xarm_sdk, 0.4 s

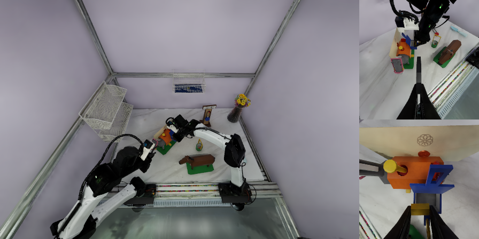R 321 77 148, 25 39 -88, 80 -60 -4, 32. L 128 203 281, 61 -48 -64, -62 -78 -1, 6. Camera -125 63 892, 63 -2 -77, -1 -100 1
right.set_servo_cartesian([321.1, 76.5, 148.4, -177.6, -27.8, 52.2])
right.set_gripper_position(288)
left.set_servo_cartesian([128.0, 203.2, 281.0, -179.4, -50.4, -39.0])
left.set_gripper_position(49)

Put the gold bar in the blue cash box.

right.set_servo_cartesian([335.5, 77.5, 157.4, -179.1, -31.0, 51.2])
right.set_gripper_position(2)
left.set_servo_cartesian([127.8, 203.3, 280.7, -179.4, -50.3, -38.9])
left.set_gripper_position(0)
